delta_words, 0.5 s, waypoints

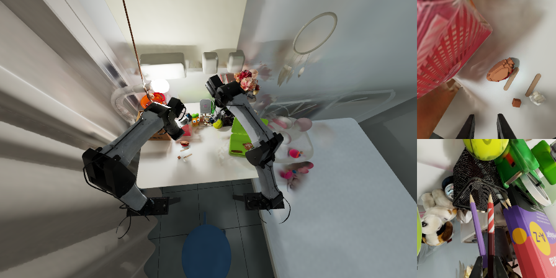R 116 525 436, 30 81 51, -70 -17 69, 13. L -164 601 295, 0 99 11, 71 8 -70, 24. Camera 730, 2 91 42, 100 -2 0

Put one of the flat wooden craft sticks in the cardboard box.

R right 17 up 5 away 15 tipaway 2 ccw 1 tipright 4 close 13 L right 5 down 39 near 31 tipnear 4 cw 15 tipleft 1 close 1
